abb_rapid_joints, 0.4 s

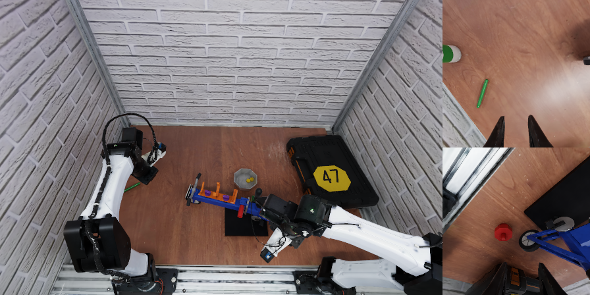R joints 62 69 63 -78 11 -76, 126 -144 158, 21 0 -98, 67 73 14, 33. L joints 7 85 77 -65 2 39, 319 334 174, 29 0 -96, -53 -84 -16, 24. Camera -115 66 891, 63 -1 -78, 1 -100 2
T_ROB_R: MoveAbsJ [62.1,68.7,62.8,-77.7,11.4,-76.2], vmax, fine, tool0;
T_ROB_R: g_MoveTo 33.2;
T_ROB_L: MoveAbsJ [6.6,84.7,77.4,-65.4,2.1,39.2], vmax, fine, tool0;
T_ROB_L: g_MoveTo 24.2;

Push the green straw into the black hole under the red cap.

T_ROB_R: MoveAbsJ [69.9,67.3,39.0,-65.1,30.9,-83.4], vmax, fine, tool0;
T_ROB_R: g_MoveTo 33.9;
T_ROB_L: MoveAbsJ [19.1,103.3,82.9,-64.3,1.5,66.5], vmax, fine, tool0;
T_ROB_L: g_MoveTo 24.9;
